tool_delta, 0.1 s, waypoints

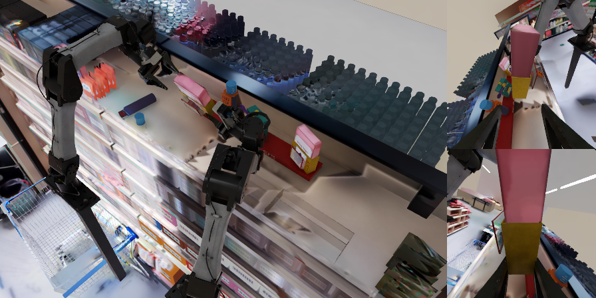R -36 770 830, -77 -12 63, 61 -44 66, 36. L -168 706 906, 78 39 -48, -61 36 -70, 62. Camera 1023, 0 75 66, 100 0 0

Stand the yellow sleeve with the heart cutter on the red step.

R500500500499499500464 L515495511501504509501
